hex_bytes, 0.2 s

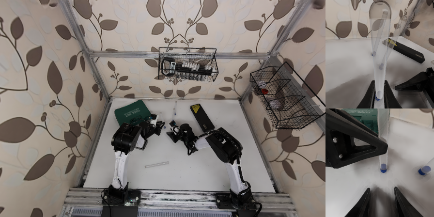R 40 901 511, -65 48 59, 68 2 73, 39. L -12 857 555, 71 19 68, 70 -27 -66, 14. Camera 918, -1 78 63, 100 1 0

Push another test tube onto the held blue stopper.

80C8027947F78018099247FC8208028167FD88BFFF
